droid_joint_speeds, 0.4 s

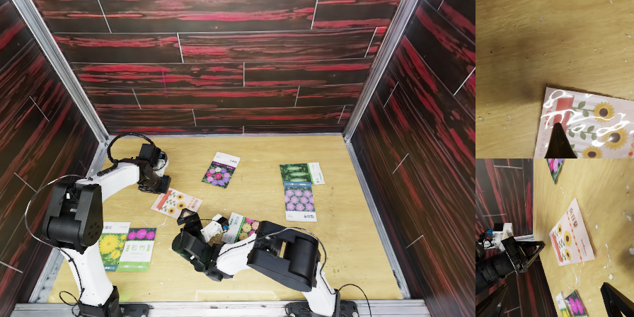R joints 69 115 55 30 42 111, 268 105 84, 85 37 -38, -34 -16 -92, 95. L joints -10 112 76 -35 0 0, 422 231 48, 31 -5 -95, -17 -99 0, 0. Camera -115 -64 883, 63 0 -77, -1 -100 -1

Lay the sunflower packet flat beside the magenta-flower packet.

[-0.01, 0.04, 0.01, 0.05, 0.00, -0.02, 0.00, 0.00, 0.03, -0.04, 0.07, 0.00, 0.01, 1.00]
